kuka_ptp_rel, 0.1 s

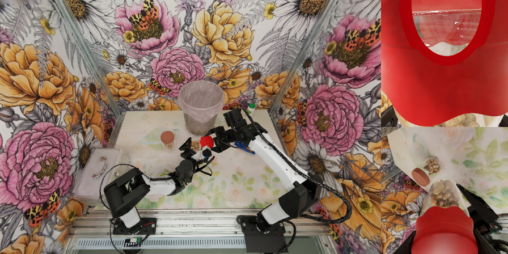R joints 28 91 90 -54 -28 94, 314 -55 256, 24 64 -73, -77 -33 -55, 65. L joints -55 98 39 58 -40 45, 333 8 200, 96 -27 -1, -19 -67 -72, 95. Camera -109 30 909, 62 1 -78, -1 -100 -1

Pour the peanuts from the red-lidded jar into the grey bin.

R: PTP_REL {A1 0.04, A2 -0.06, A3 -0.07, A4 0.21, A5 -0.13, A6 0.08}
R: GRIP(50.4)
L: PTP_REL {A1 0.00, A2 -0.02, A3 0.01, A4 -0.64, A5 0.03, A6 -0.41}
L: GRIP(55.9)
